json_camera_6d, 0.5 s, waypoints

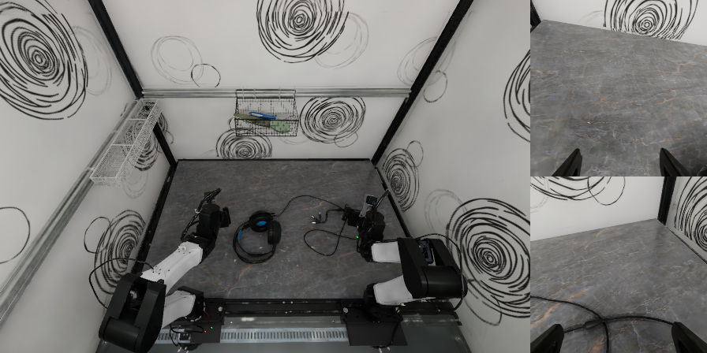R 397 136 931, 14 -48 87, 98 19 -5, 92. L -193 139 892, -3 -32 95, 99 -14 -2, 65. Camera 899, 0 -65 -76
{"right": {"position": [0.397, 0.136, 0.931], "rotation": [0.143, -0.855, -0.498, 0.979, 0.195, -0.054], "gripper": 0.092}, "left": {"position": [-0.193, 0.139, 0.892], "rotation": [-0.136, -0.938, -0.320, 0.990, -0.138, -0.016], "gripper": 0.065}}

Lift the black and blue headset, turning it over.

{"right": {"position": [0.397, 0.136, 0.931], "rotation": [0.143, -0.855, -0.498, 0.979, 0.195, -0.054], "gripper": 0.092}, "left": {"position": [-0.144, 0.206, 0.847], "rotation": [-0.337, -0.874, 0.349, 0.937, -0.347, 0.035], "gripper": 0.064}}
